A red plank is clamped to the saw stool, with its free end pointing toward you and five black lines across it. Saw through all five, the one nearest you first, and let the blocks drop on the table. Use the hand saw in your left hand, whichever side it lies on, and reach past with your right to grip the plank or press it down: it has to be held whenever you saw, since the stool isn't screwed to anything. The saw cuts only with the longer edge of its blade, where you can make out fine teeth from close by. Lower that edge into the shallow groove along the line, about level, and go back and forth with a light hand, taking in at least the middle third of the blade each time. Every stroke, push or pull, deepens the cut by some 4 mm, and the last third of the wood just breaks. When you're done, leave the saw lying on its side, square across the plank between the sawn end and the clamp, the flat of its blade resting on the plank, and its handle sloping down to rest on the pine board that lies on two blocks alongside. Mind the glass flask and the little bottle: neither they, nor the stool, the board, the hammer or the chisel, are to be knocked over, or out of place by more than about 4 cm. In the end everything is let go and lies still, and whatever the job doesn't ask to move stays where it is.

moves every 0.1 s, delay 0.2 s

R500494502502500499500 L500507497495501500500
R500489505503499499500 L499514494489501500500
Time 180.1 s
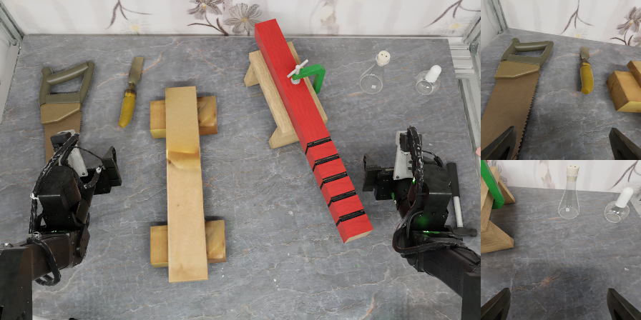C567 R579722347495546589600498507093 L421722349496541591599489509093

R500473510508499496486 L496519490481502499500
R500458516512498494486 L493518490476503499500
R499436522518497490479 L489510492474504499500
R498422525521496488486 L489508491471504499500
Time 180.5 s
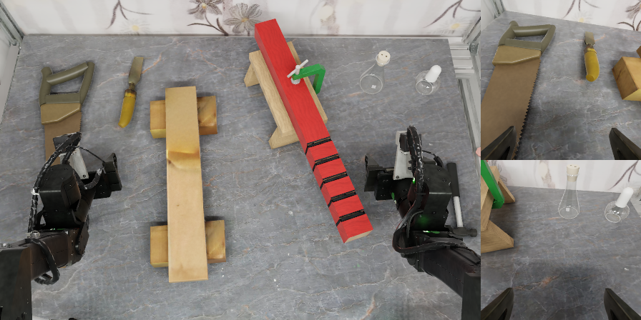C567 R579722347495546588600497507087 L421727347497549587599489510093

R495417521521496484480 L488507489469504499500
R492418516520496481487 L487505487468505499500
R487423510517496475483 L485508486465505499500
R484426506515497470489 L484513484462505499500
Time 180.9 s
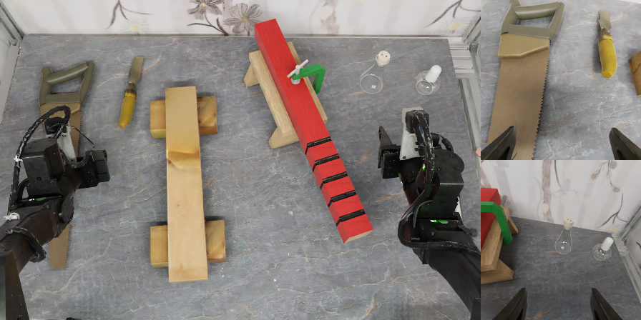C567 R578703354495530595599487509061 L416726348497567574599491512093

R474433501512496462494 L483517482460504499500
R466439497510496456500 L482517480459504498500
R456455494508494457500 L481516484462503499500
R452468492506493461500 L480514488465503499500
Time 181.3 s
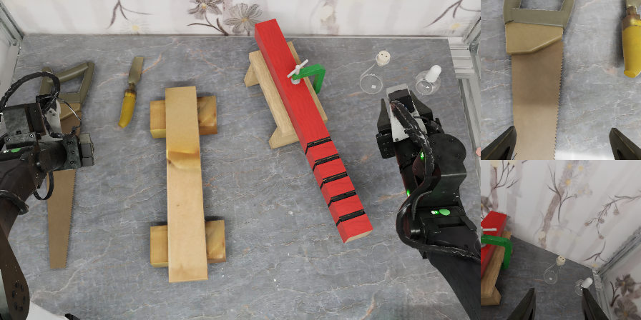C567 R570678357494514599589456512045 L408725352498587549599495512093

R458482491504494469500 L483512489471502500500
R464488492503494476500 L485510490476502500500
R475490494503496486500 L488507495485501500500
R480489497503496494500 L490504504492500501500
